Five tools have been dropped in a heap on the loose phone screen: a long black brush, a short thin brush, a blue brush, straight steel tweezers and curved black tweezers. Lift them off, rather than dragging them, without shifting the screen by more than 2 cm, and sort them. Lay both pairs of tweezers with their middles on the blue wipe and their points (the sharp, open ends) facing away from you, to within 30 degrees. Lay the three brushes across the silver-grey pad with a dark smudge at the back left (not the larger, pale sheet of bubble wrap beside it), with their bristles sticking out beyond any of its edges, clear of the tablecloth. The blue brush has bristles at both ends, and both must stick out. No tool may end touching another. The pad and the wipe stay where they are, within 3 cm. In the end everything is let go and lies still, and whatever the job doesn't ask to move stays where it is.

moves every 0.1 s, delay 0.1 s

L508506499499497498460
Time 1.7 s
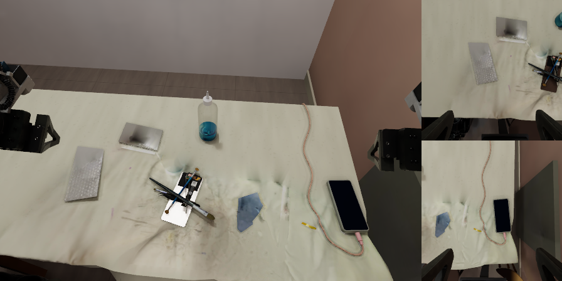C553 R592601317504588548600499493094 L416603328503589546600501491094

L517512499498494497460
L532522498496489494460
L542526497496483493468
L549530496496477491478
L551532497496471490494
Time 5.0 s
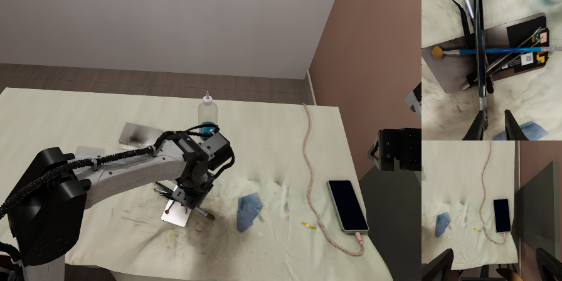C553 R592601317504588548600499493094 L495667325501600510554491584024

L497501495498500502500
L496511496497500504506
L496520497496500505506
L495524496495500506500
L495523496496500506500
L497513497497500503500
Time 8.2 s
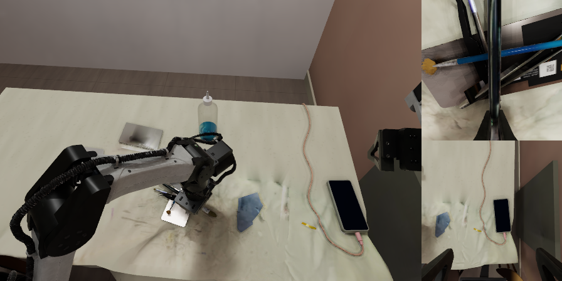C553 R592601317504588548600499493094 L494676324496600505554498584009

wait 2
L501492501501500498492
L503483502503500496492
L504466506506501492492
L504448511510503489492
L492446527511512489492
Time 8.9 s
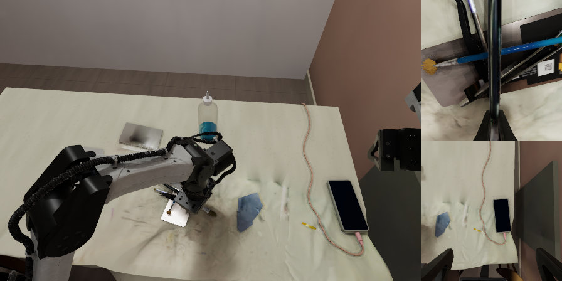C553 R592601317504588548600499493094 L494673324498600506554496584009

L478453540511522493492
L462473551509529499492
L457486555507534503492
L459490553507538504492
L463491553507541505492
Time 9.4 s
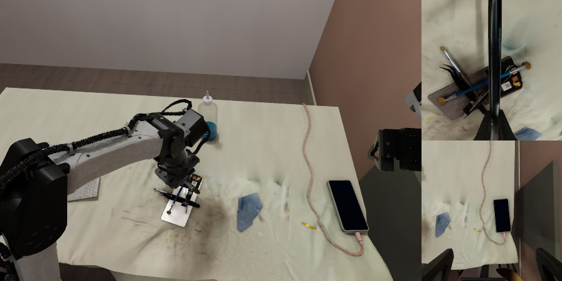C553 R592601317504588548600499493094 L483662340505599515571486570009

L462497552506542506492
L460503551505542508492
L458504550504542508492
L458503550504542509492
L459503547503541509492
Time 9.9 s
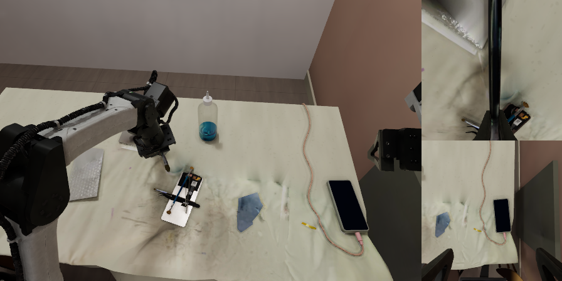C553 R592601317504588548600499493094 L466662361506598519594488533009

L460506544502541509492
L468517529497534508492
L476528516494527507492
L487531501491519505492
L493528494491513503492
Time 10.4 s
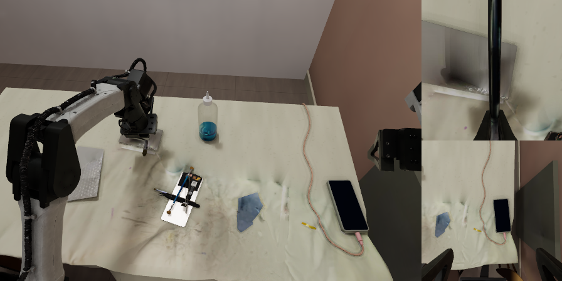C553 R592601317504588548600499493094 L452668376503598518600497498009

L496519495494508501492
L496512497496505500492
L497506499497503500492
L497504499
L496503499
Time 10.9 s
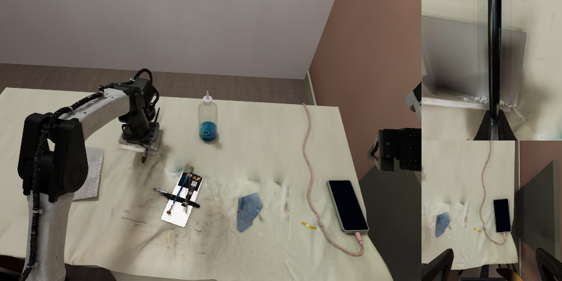C553 R592601317504588548600499493094 L452675375502599511600499490009

L496501499
L496501499
L496501499
L496501499
L496501499
L496501499
L496501499
L497501499
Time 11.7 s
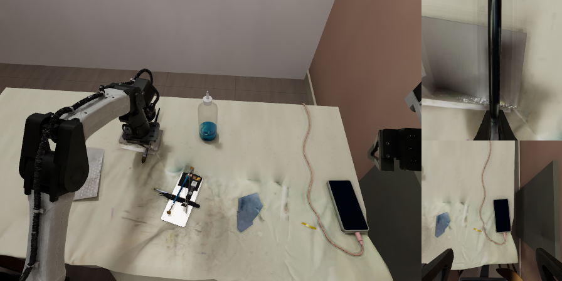C553 R592601317504588548600499493094 L452675375502599511599499490009

L497501499
L498501499
L498501499
hold
hold
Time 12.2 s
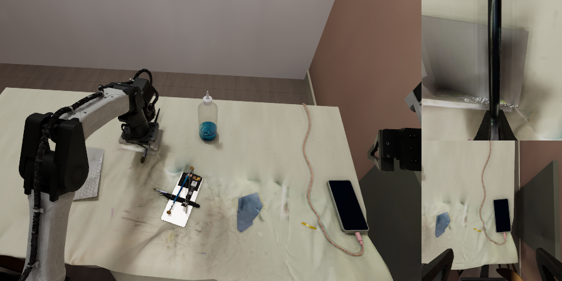C553 R592601317504588548600499493094 L451675375502600510599499489009

hold
hold
hold
hold
hold
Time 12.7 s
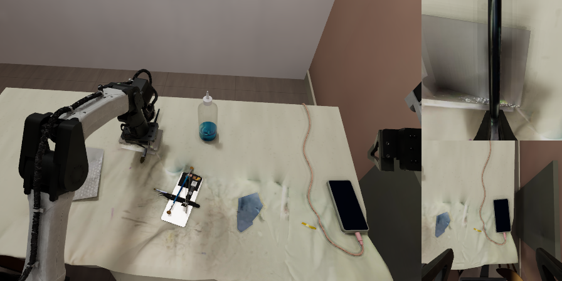C553 R592601317504588548600499493094 L451675375502600509599499489009

hold
hold
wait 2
L501491501503500499515
L501481503505500499515
L507463499509501497512
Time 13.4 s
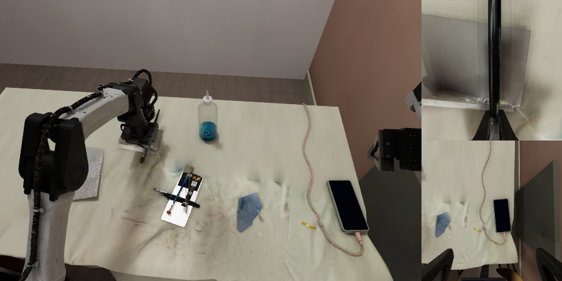C553 R592601317504588548600499493094 L451675375502600509599499489016

L513445495513502496500
L528446474512506496500
L542454458510509496500
L555473442506512497500
L558487438503512498500
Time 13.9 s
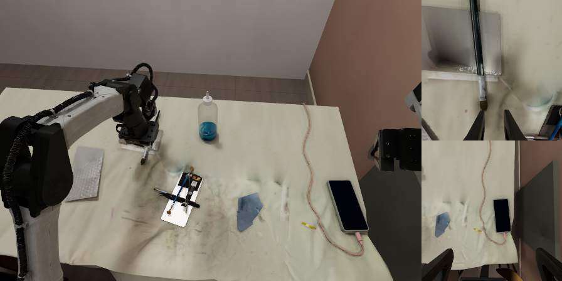C553 R592601317504588548600499493094 L457663365505599514598498482022

L553493440502510498500
L549491443503509497500
L541493452503506497500
L535497458502505497500
L521505474501501499500
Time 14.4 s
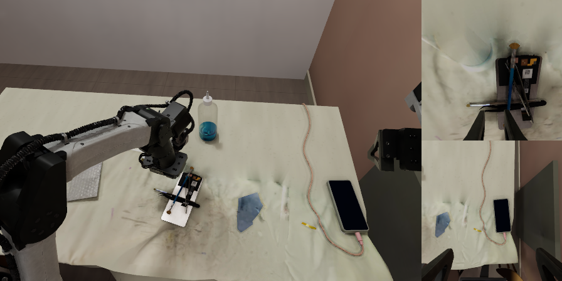C553 R592601317504588548600499493094 L477665340505600508593498463022

L511512484500499500500
L505511493500497500500
L502513496500497501500
L501512497
L501510497
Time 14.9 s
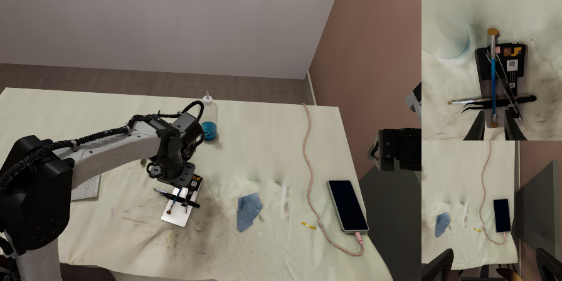C553 R592601317504588548600499493094 L481668335504600506592498462022

L501507497
L501505497
L501505497
L501505497
L501505497
L501505497
L501505497
L501505497
L501504498
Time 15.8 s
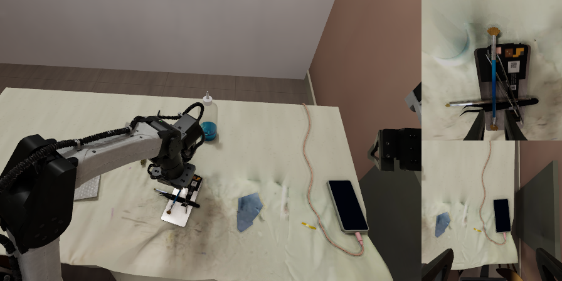C553 R592601317504588548600499493094 L481669335504600505593498463022

L502501499
L502500500
hold
hold
hold
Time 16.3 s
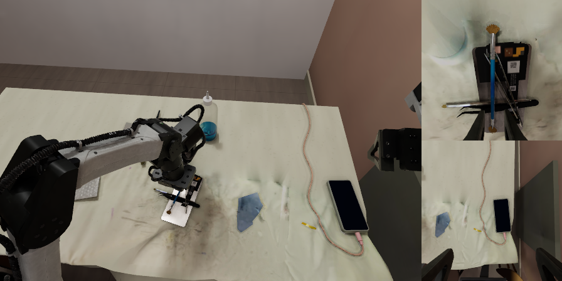C553 R592601317504588548600499493094 L481670335504600505593498464022

hold
hold
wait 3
L498507499498500502500
L496517497496500504500
L495521496495500504500
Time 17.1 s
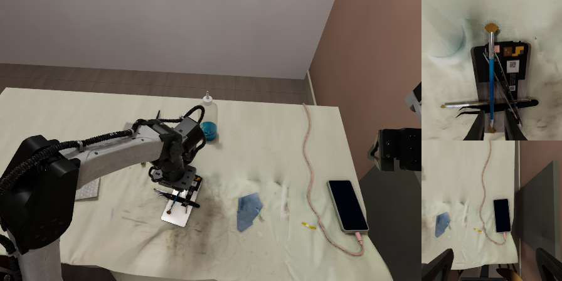C553 R592601317504588548600499493094 L482671334504600505593498463022

L495523496494500505500
L496517497496500504500
L497511498497500502500
L498506499
L498504500
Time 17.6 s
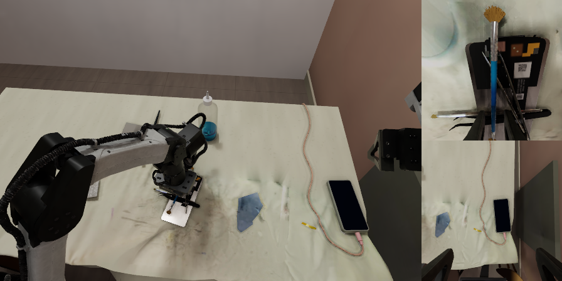C553 R592601317504588548600499493094 L481676333500600500593500464022

L498504500
L498504499
L498504499
L498504499
L498504499
L498504499
L498504499
L498503499
L499502500
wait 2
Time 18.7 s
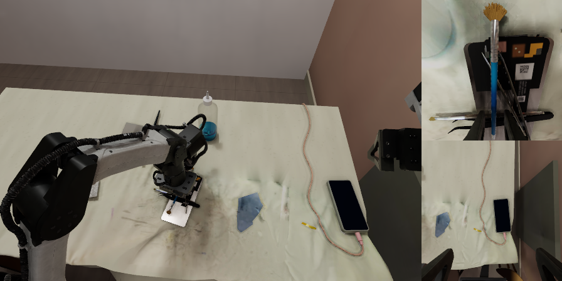C553 R592601317504588548600499493094 L481677333500600500593500464023

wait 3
L500499500500500500477
L500499500500500500477
L500499500500500500492
L500499500500500500492
L500499500500500500492
hold
L501491501502500498492
L503482503504500497492
L504465508508500493492
L505448513512499490492
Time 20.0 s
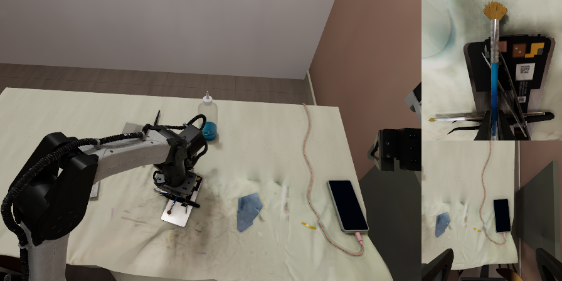C553 R592601317504588548600499493094 L481677333500600500593500464008

L492444530513497490492
L477449546511495492492
L461467559506492496492
L455480562502492498492
L455492558499494501492
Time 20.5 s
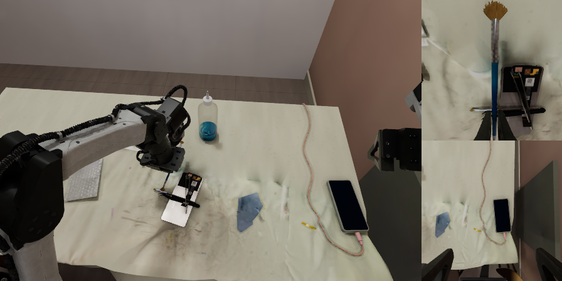C553 R592601317504588548600499493094 L473663348507599513596496472008

L455501552496496502492
L455501550496496502492
L455497551496496502492
L456497550496496502492
L457501546495496502492
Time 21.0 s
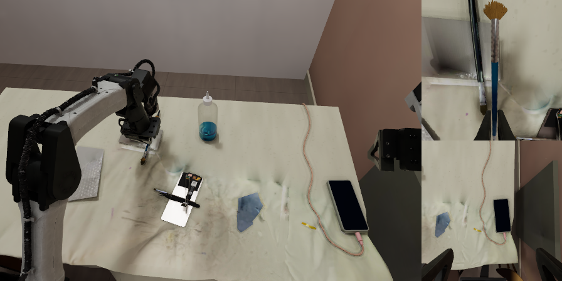C553 R592601317504588548600499493094 L453663374504599513599498485008

L465514527491497503492
L474526509488499503492
L485529492487501503492
L493525486488502503492
L497515489492502502492
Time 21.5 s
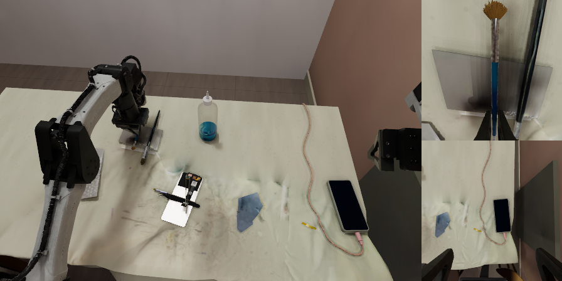C553 R592601317504588548600499493094 L442672385501600504600499491008

L498508495496502501492
L499502497498502500492
L499500498
L499499498
L499499498
L499499498
L499499498
L499499498
L499499498
L499499498
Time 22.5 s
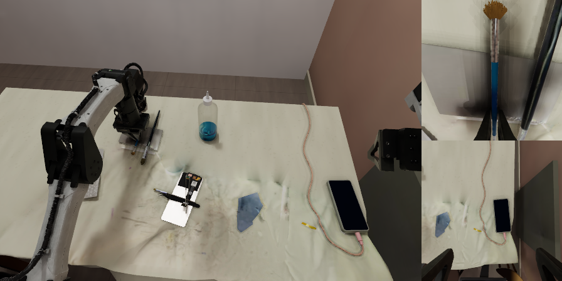C553 R592601317504588548600499493094 L442676383500600500599500490008

L499499498
L499499498
L499499498
L499499498
R491505502499500500460 L499492499500501500515
R482510504498500501460 L499484501502501500515
R465520508496500501460 L498467502506501499512
R456525511496501501473 L497453503509501499500
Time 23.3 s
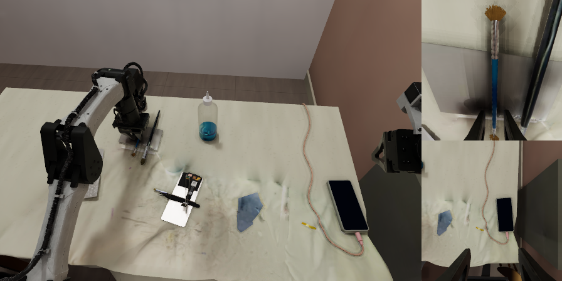C553 R588603317502589546600500496049 L442675383500600500599500489022

R448529513496502501483 L487438492509501499500
R446531515497505501500 L477424484510501499500
R444533518497506501500 L467425474508500499500
R443536521496507501500 L462434473507500499500
R443538523495508501500 L466451474505500500500
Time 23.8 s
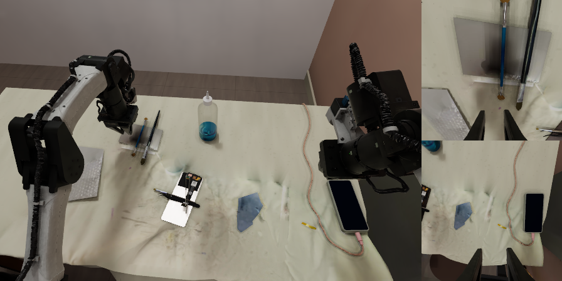C553 R562616319497593537600502504028 L436657376501600503599500489022

R442539523496508501500 L472464477503501500500
R441539522496507501500 L480472481
R440539521496506501500 L484474483501502500500
R439538521496506501500 L489486487499502501500
R437534523497505502500 L493498490497502501500
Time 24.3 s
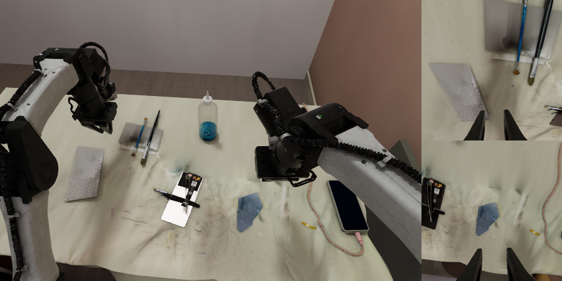C553 R536633324496597526600503504028 L426649369500600504600500490022

R435529525498505503500 L496505493496501501500
R434529524498504503500 L497511493495501500500
R433531521497504503500 L497510494495501500500
R432534518495503503500 L497509494496501500500
R432535515494502504500 L497507495496500501500
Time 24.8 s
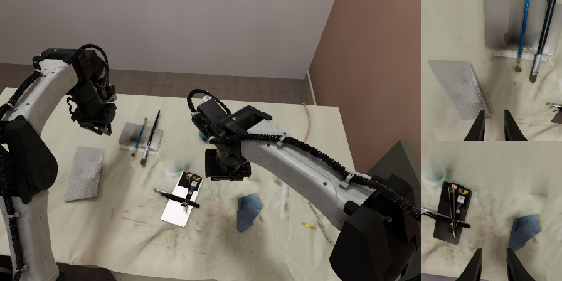C553 R510648332495598520600504503028 L426650368500600501599500489022

R434536513493502504500 L497504495
R449537506491502501500 L497503496
R461538500490502499500 L497502496
R483536492489502495500 L497501496
R497533488489502494500 L498501496
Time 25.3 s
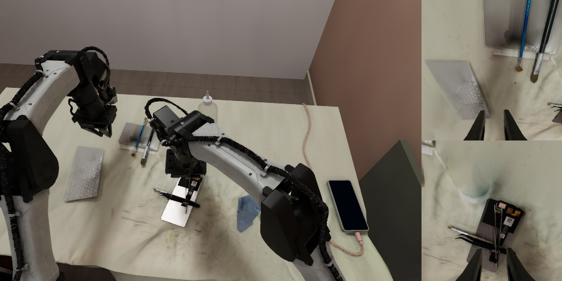C553 R485661340489598517599511503028 L426651368500600500599500489022

R505526486490501493500 L498501497
R506521487492501494500 L498501497
R504515489493501495500 L497501497
R504512490494501496500 L498501497
R504511490494501496500 L498501497
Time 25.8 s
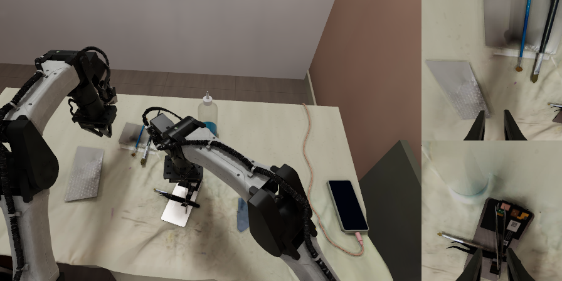C553 R485668339492599512600507503028 L426651367500600500599500489022

R504510490495501496500 L498501497
R504510490495501496500 L498501497
R504510490495501496500 L498501497
R504510490495501496500 L498501497
R504510490495501496500 L498500498
R503509491495501497500 L498500499
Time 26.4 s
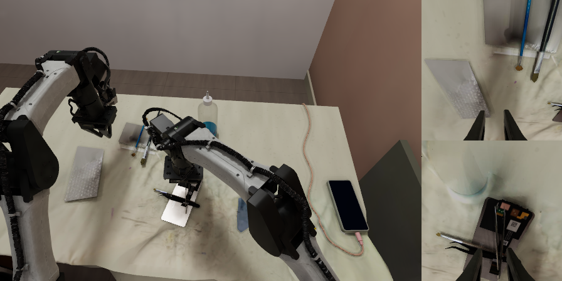C553 R485668338493599511600507502028 L426651367500600499599500489022

R502506493496500498500 L498500499
R501501496 L498500500
R500498498 L498499500
R500498499 L498499500
R500498500 L498499500
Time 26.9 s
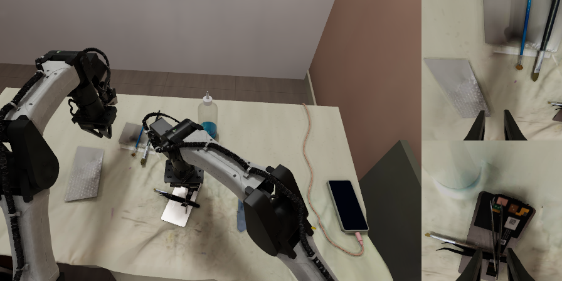C553 R486671336496600507600504501028 L426651367500600498599500489022

R500498500 L498499500
R500498500 L498499500
L498499500
R500498500 L498499500
L498499500
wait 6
